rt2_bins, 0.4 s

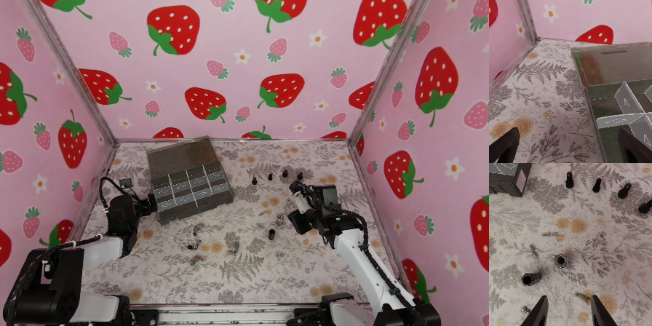R 287 -227 134, 54 31 -79, 48 -88 -1, 44. L 383 332 105, 90 20 -39, 21 -98 -2, 95. Camera -106 -53 892, 63 -1 -78, -1 -100 0

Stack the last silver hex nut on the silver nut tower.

1 128 128 128 128 128 128 134 128 128 128 128 128 128 0
